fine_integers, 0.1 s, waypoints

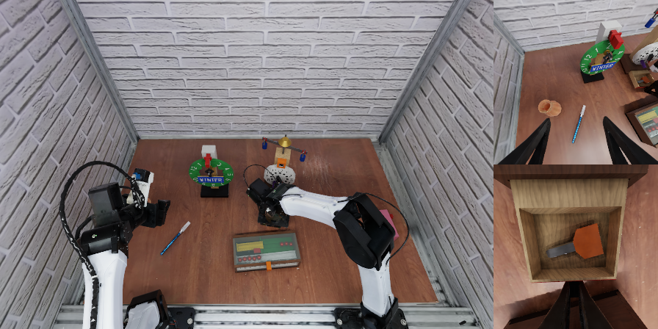R 314 -41 32, 24 -5 -97, -19 -98 0, 11. L 272 319 239, 76 -17 -63, -21 -98 2, 73. Camera -108 50 896, 62 0 -79, 0 -100 0
31372,-4132,3221,30812,-2909,3774,1103,27241,31943,23944,27324,-2735,13009,7263

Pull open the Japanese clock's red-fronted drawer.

31016,-4131,3221,30889,-2848,3829,758,27196,31881,23885,27422,-2718,13039,7232
